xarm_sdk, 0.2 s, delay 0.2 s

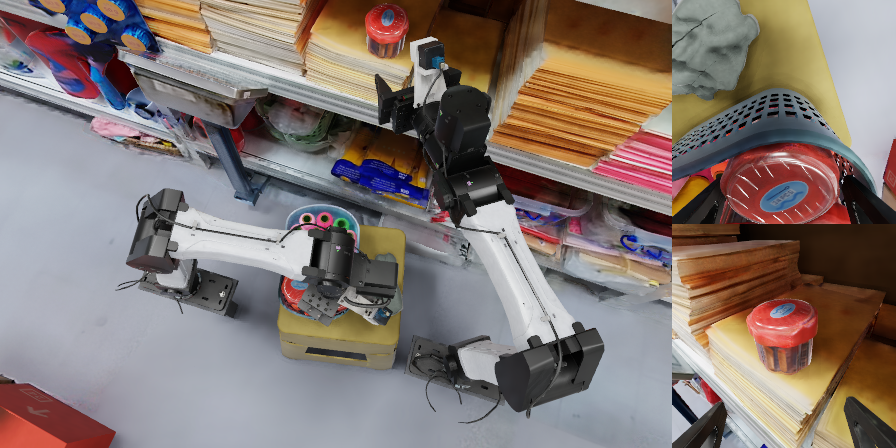R 390 -41 122, 80 58 -17, 59 -81 0, 87. L 55 -16 -127, 0 2 -100, -97 26 0, 83. Camera -91 -76 705, 32 11 -94, 29 -96 -1
right.set_servo_cartesian([390.4, -40.7, 122.3, 179.5, -80.5, 36.7])
right.set_gripper_position(783)
left.set_servo_cartesian([55.3, -15.9, -126.9, 179.8, 1.3, -105.1])
left.set_gripper_position(746)

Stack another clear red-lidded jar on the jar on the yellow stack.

right.set_servo_cartesian([376.7, -51.9, 115.7, 173.0, -78.8, 43.6])
right.set_gripper_position(792)
left.set_servo_cartesian([55.6, -15.8, -126.9, 179.8, 1.3, -105.1])
left.set_gripper_position(236)
